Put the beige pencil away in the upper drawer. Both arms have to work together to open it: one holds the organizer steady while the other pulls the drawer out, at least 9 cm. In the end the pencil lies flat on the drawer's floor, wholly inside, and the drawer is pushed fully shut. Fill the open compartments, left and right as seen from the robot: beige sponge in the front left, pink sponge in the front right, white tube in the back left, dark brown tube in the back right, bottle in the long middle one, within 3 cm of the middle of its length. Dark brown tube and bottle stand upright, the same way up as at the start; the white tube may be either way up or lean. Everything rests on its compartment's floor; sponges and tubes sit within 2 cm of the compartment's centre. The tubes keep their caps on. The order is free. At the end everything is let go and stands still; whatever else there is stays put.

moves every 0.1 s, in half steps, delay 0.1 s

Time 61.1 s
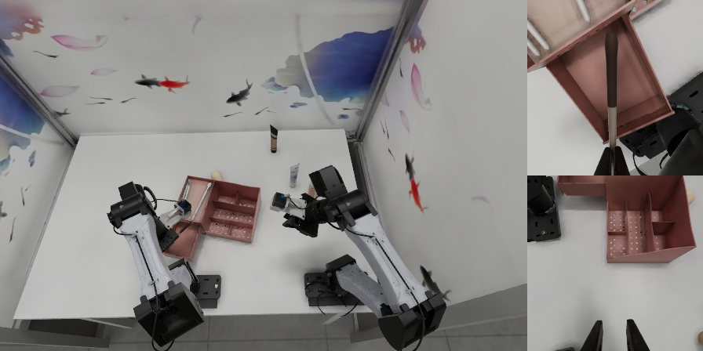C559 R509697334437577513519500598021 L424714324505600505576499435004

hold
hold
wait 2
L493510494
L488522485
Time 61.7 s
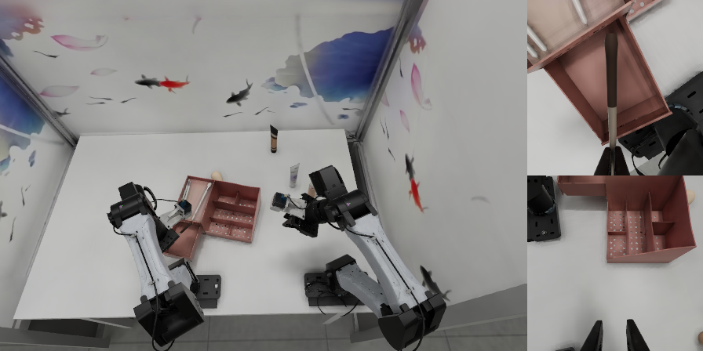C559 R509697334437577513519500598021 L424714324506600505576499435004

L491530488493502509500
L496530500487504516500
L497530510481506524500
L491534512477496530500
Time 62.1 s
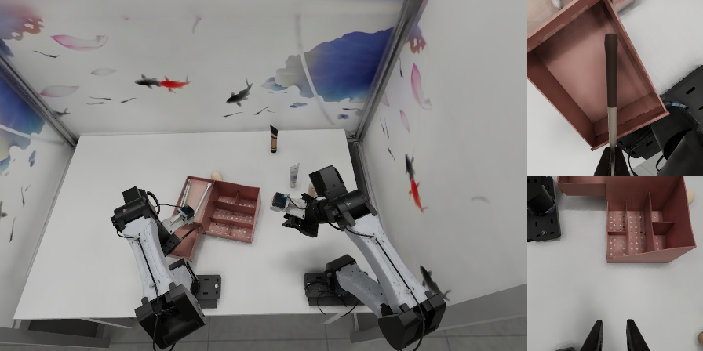C559 R509697334437577513519500598021 L426718321505600500573497432004

L490532521484488525500
L492526531492482520500
L497522539502480510500
L500518547508480505500
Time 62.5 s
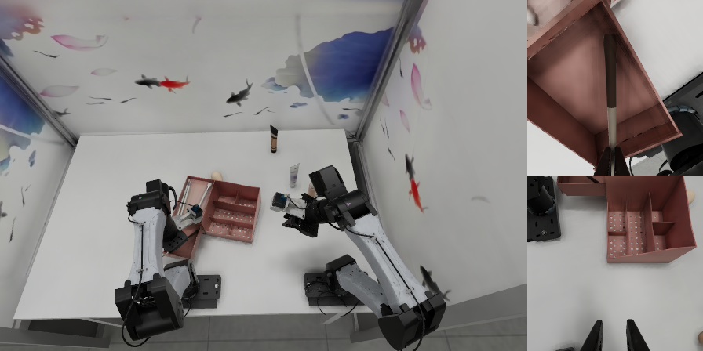C559 R509697334437577513519500598021 L427723324497599490573495432004

L502518546513484501500
L505516543516486498500
L506520534519490493500
L507522530520492491500
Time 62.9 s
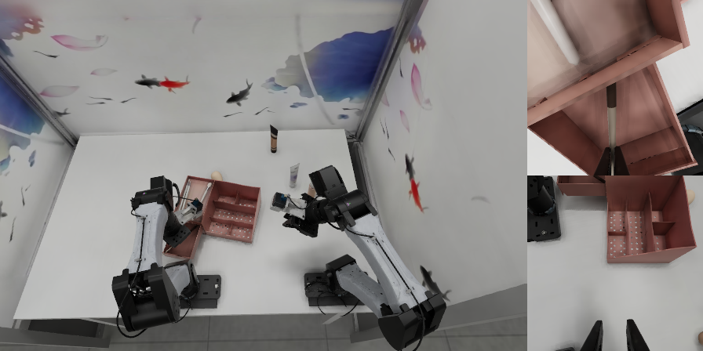C559 R509697334437577513519500598021 L427726329498600494577498436004

L504524522521494488500
L503524520523496487500
L504524522523500487500
L505522524521504488500
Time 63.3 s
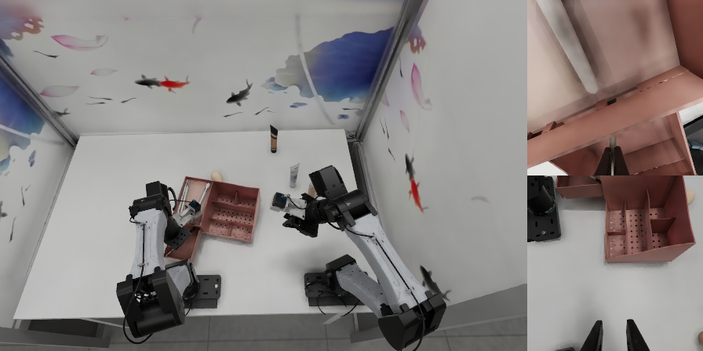C559 R509697334437577513519500598021 L428729329503600501580498440004

L504524522519504489500
L505526519519504489500
L504524518516506490500
L503522514511506494500
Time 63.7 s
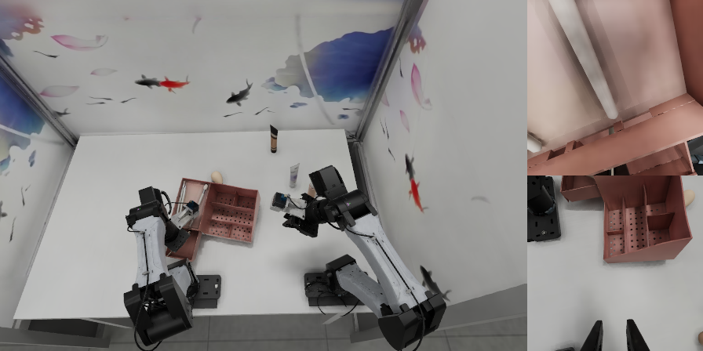C559 R509697334437577513519500598021 L428730331508599510580499440004

L502520512505506496500
L503520509504504499500
L503520509
L503520508501502497514
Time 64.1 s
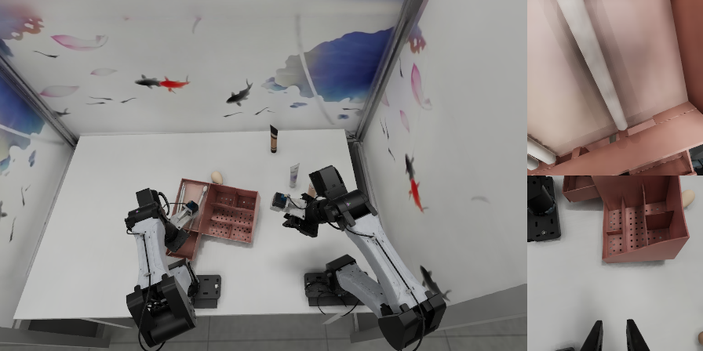C559 R509697334437577513519500598021 L428730331510599513580500439004

L503520508501502497513
L501516508501502497508
L498500511
L497500503
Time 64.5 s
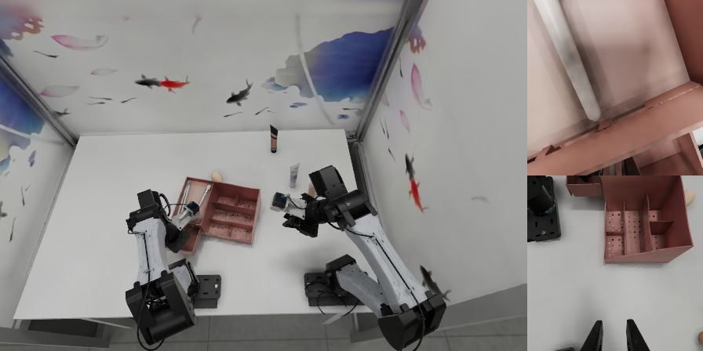C559 R509697334437577513519500598021 L429733332512598513579499439016

L496502500
L496502495
L495502493
L495502491495500504500
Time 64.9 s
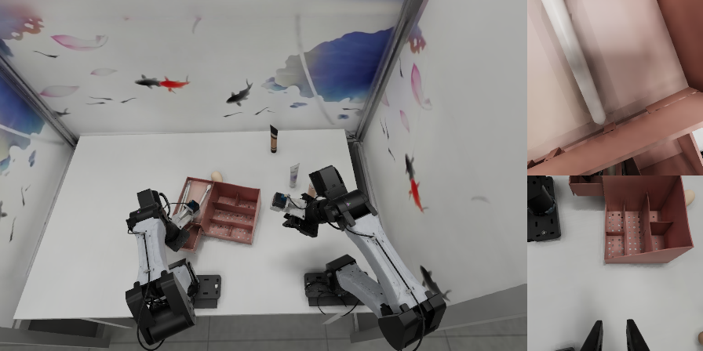C559 R509697334437577513519500598021 L429732333513598516579499438016

L494504489495500504500
L494504489493500505500
L494504489493500505500
L494504489493500505500
L494504489493498505500
L494504489493498505500
L494504489493498505500
L494504489493498505500
L494504489493498505500
L494504489493498505500
L494492489493498505500
L493480488493498505500
L492466484495498504500
L492452484
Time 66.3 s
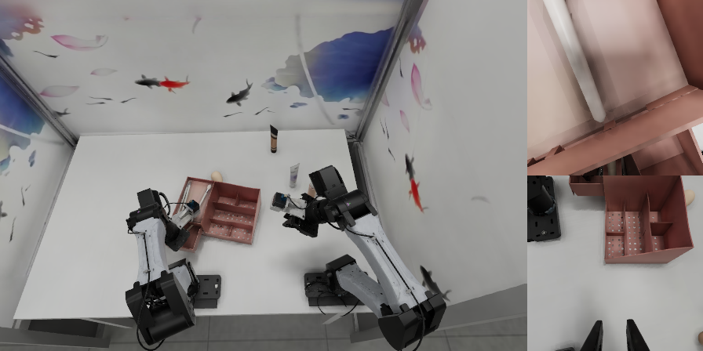C559 R509697334437577513519500598021 L429732333513598515579499438016

L492442484
L491436482
L494452483
L496468484
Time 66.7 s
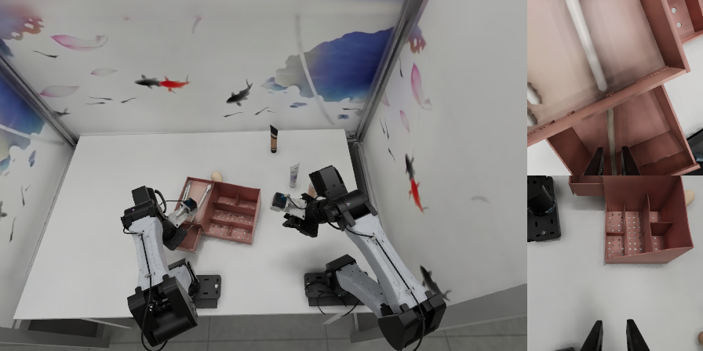C559 R509697334437577513519500598021 L428726332512598515579500439016

L500482487
L499484492
L496484495
L495484498
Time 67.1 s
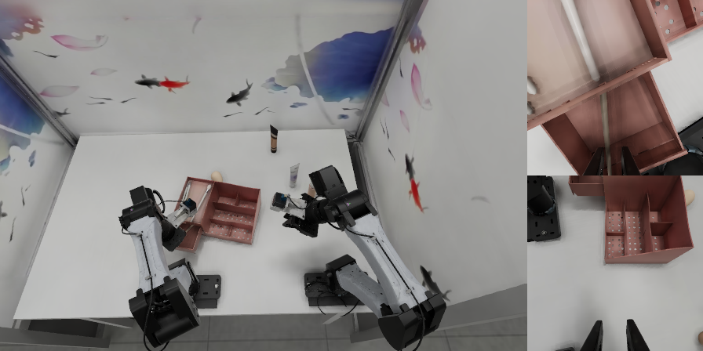C559 R509697334437577513519500598021 L428725330513598513579498439016

L496484500
L496490500
L497496499
hold
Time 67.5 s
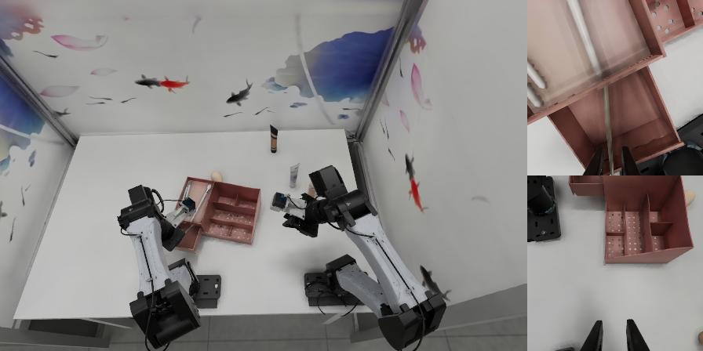C559 R509697334437577513519500598021 L428723330512598514579499439016

hold
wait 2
L500502504493498505500
L500504504486494509500
L500506506478490516500
